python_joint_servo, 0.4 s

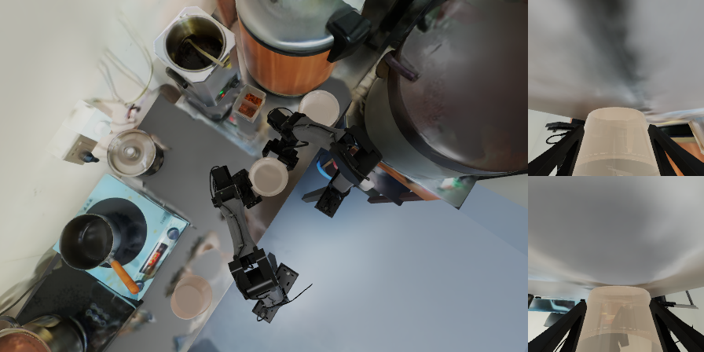R joints -11 98 53 -51 -33 74, 261 -183 35, 3 57 -82, -100 -3 -5, 87. L joints -34 118 84 -49 31 -98, 286 -67 41, -22 -47 -86, 89 -46 3, 88. Camera 205 -9 1055, 7 -11 -99, -85 -53 0
right.servo_j([-0.200, 1.703, 0.918, -0.886, -0.583, 1.284])
right.gripper.move(0.087)
left.servo_j([-0.600, 2.062, 1.466, -0.860, 0.543, -1.714])
left.gripper.move(0.088)

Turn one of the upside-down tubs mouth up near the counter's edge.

right.servo_j([-0.279, 1.701, 0.936, -1.004, -0.568, 1.221])
right.gripper.move(0.086)
left.servo_j([-0.569, 2.054, 1.432, -0.893, 0.535, -1.688])
left.gripper.move(0.087)
